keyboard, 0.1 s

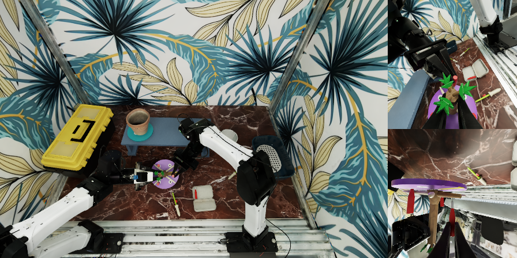R -60 706 331, -56 71 -44, 80 31 -52, 9. L -118 687 317, 94 28 18, 3 46 -89, 16. Camera 882, 2 78 62, 100 -2 0

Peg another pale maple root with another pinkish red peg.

R> d1 w1 x9 L> x16
